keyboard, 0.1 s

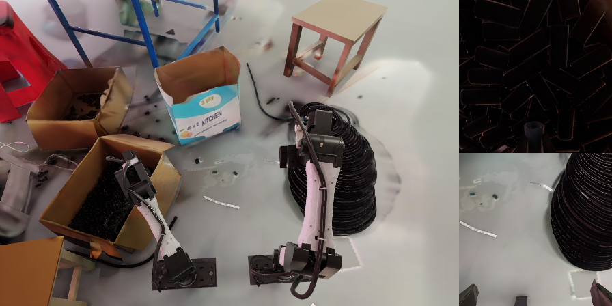R 200 671 432, -1 88 47, 100 0 2, 92. L -463 1129 591, -13 98 18, 84 1 54, 10. Camera 1165, -2 83 56, 100 2 0

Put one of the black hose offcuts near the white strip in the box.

L> x3
